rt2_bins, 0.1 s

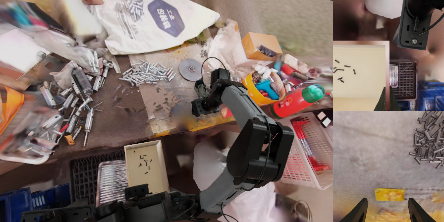R 379 -305 21, 4 -1 -100, 21 -98 1, 61. L 57 -51 121, 3 -37 -93, -99 -14 2, 3. Camera 150 1 700, 31 -21 -93, -6 -98 20

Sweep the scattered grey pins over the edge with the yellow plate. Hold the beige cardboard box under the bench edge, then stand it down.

0 128 128 130 128 128 128 83 137 129 132 128 127 128 255
